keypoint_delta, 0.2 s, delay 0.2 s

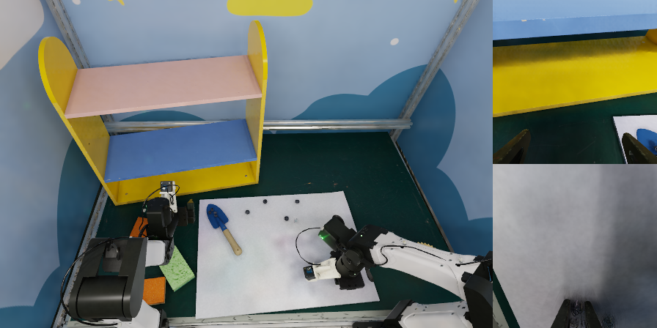R 281 856 279, 1 100 0, -8 0 100, 12. L -214 808 504, 1 46 89, 100 -3 0, 92. Camera 875, 1 77 64, 100 -2 0

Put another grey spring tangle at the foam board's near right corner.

R500498499499500504500500495 L500500500
